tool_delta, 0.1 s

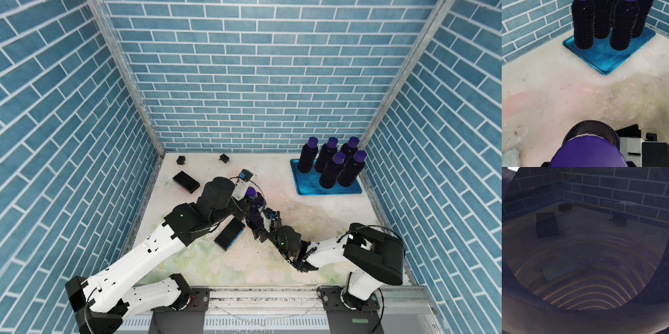R 38 751 380, -59 17 79, 80 -1 60, 73. L 2 574 365, 56 50 66, 76 1 -65, 46. Camera 882, 1 76 65, 100 -2 0

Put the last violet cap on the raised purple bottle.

R500500500500500500461 L494504516501501499454
